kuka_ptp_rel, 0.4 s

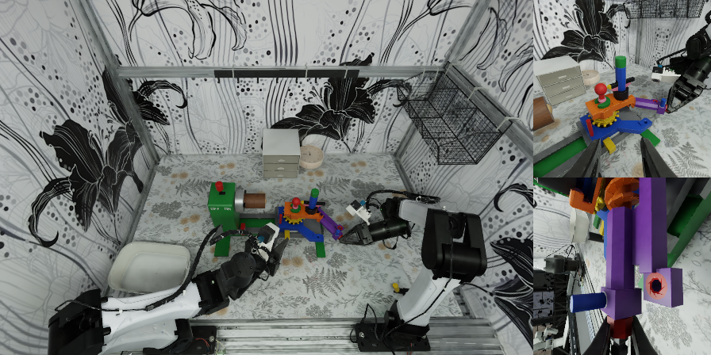R joints -9 105 58 -65 -60 -43, 263 -203 95, -3 88 -47, 34 -43 -84, 20. L joints -66 60 26 23 -24 -7, 211 21 218, 76 -63 -17, -64 -77 1, 35. Camera -125 60 884, 64 -1 -77, -1 -100 0

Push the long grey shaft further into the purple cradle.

R: PTP_REL {A1 1.57, A2 -5.48, A3 -5.80, A4 9.19, A5 -1.31, A6 10.19}
R: GRIP(4.4)
L: GRIP(34.6)
